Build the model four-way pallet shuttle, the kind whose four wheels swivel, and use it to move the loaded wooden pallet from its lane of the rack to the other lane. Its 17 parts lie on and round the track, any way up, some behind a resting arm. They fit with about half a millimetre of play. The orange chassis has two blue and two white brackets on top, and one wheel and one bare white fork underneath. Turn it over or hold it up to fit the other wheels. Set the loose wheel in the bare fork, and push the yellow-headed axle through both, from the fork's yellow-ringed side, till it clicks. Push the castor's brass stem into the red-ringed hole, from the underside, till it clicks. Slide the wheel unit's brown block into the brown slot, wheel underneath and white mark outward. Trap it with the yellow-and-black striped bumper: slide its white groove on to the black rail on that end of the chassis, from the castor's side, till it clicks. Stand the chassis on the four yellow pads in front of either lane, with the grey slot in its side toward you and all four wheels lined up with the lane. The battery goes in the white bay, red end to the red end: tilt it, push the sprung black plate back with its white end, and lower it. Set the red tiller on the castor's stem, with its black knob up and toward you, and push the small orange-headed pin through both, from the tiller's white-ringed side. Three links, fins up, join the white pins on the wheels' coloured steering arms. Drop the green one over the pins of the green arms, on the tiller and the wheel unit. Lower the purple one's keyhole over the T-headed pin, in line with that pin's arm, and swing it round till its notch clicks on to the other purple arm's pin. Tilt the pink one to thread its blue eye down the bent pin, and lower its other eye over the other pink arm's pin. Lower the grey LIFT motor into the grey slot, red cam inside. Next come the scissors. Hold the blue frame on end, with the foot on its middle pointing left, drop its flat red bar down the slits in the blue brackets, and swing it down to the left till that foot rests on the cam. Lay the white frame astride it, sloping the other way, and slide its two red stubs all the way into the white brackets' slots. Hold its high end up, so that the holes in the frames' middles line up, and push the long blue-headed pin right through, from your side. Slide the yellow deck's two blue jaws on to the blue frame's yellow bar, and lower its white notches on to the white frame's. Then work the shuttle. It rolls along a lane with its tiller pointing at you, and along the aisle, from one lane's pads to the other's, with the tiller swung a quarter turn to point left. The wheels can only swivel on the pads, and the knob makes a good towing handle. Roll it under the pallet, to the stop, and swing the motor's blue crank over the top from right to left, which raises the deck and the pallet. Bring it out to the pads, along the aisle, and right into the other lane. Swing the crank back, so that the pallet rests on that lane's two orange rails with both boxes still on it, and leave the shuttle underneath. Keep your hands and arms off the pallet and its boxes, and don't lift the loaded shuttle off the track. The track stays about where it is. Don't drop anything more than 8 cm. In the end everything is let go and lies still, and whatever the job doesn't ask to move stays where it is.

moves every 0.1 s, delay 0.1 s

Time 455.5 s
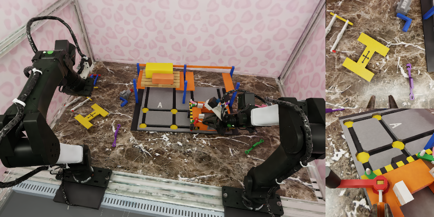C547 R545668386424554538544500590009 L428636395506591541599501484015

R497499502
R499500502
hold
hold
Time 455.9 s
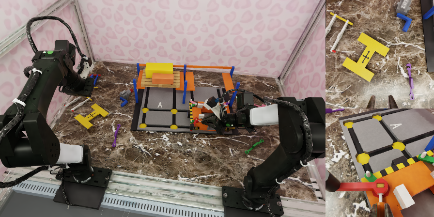C547 R545668386424554537544500590009 L428636395506591541599501484015

hold
hold
hold
hold
hold
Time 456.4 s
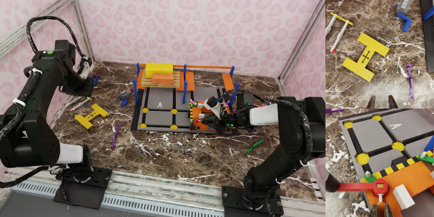C547 R545668386424554538545500590009 L428636395506591541599501484015

hold
R498500501
R496500502
R494500503
R494500504
R495500504
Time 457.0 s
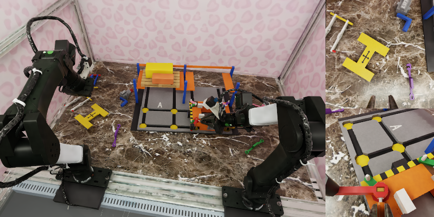C547 R543668387424553538544499590009 L428636395506591541599501484015

R496500503
R497499502
R498499501
R500499501
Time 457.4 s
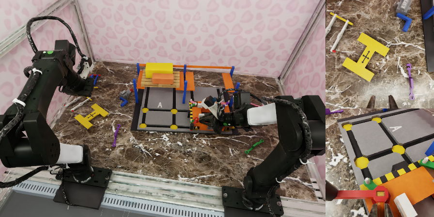C547 R542668387424553538545499589009 L428636395506591541599501484015

R502499501500501500492
R502499501
R502499501
R502499501
R502499501
hold
R501499500500500500514
R500499500500500500513
R500499500500500500510
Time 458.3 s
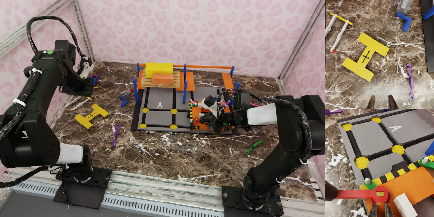C547 R542668387425553538545500589015 L428636395506591541599501484015

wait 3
R503495498
R506491496
R512484492
R517481488
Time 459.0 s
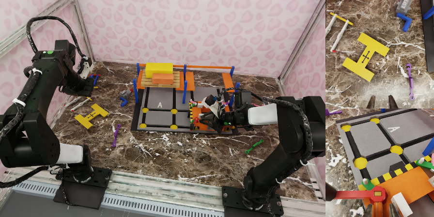C547 R543667388425553539546499589020 L428636395506591541599501484015

R517482484
R514485481497496502500
R506492481496495503500
R499497484496495503500
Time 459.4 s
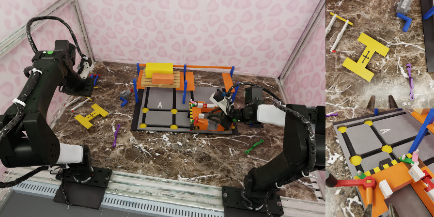C547 R551660387427554543548496587020 L428636395506591541599501484015

R495500487497495503500
R495500490498496503500
R495499492499497503500
R496498493499497503500
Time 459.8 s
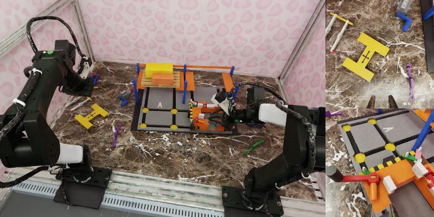C547 R551660385426554540547498588020 L428636395506591541599501484015

R496499494499498502500
R497500495
R499500497
R499501498
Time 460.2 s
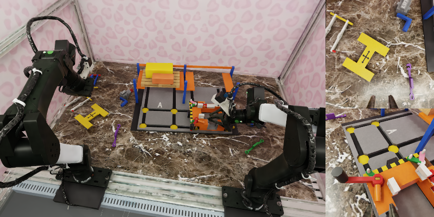C547 R550659384424553539545499589020 L428636395506591541599501484015

R500502498
R500502498
R500502499
R500502499
R500502499
R500502499
R500502499
R500502499
hold
